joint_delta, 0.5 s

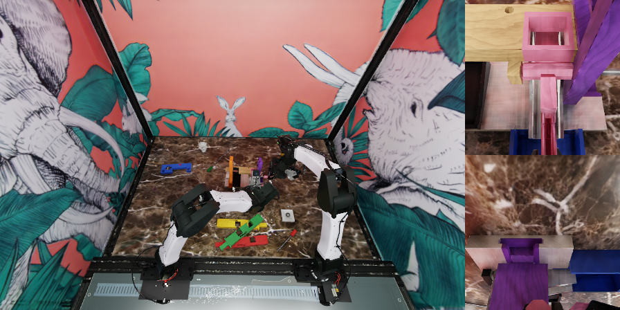R joints 15 118 96 -60 -21 109, 396 -136 87, 3 39 -92, -100 5 -1, 13. L joints -59 118 76 -14 -41 -44, 337 -54 63, 76 -4 -64, -4 -100 1, 9. Camera -129 56 874, 64 -1 -77, 1 -100 1

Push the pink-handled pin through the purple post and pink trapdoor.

R500504506494500496487 L500500500501500500516
